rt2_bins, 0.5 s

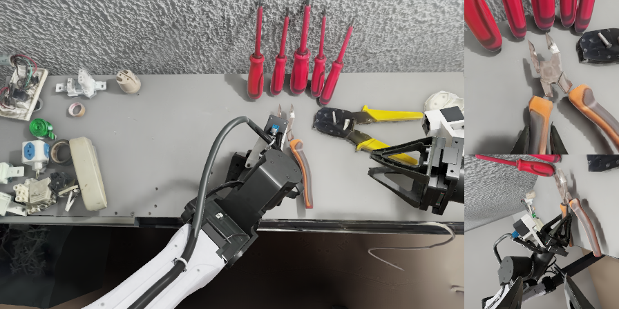R 376 -143 163, 23 90 -38, -35 -28 -89, 41. L 408 11 31, 64 -22 -73, -31 -95 2, 19. Camera 271 37 629, 22 6 -97, 7 -100 -5

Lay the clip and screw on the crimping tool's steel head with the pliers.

0 129 127 128 128 128 128 138 128 128 120 127 122 128 255
